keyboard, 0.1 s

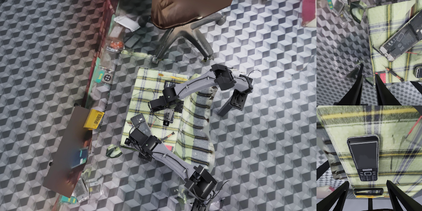R 68 1251 385, 5 99 16, -98 1 22, 86. L -55 1202 139, -11 99 3, 32 1 95, 28. Camera 1296, 0 95 30, 100 0 0

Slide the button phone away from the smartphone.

R> x1
